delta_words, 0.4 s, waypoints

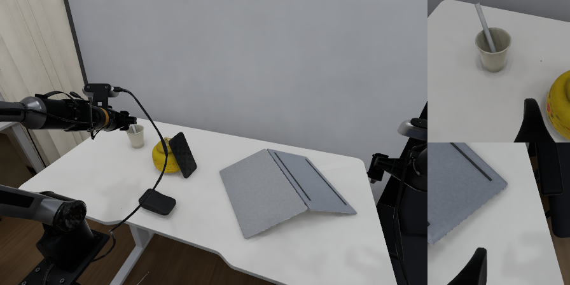R 393 349 338, 28 85 45, 85 0 -53, 100. L -287 357 615, 0 56 83, 100 1 0, 44. Camera 620, 0 58 82, 100 0 0

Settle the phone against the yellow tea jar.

R right 0 close 1 L right 4 up 6 tipaway 1 cw 1 tipright 1 open 1
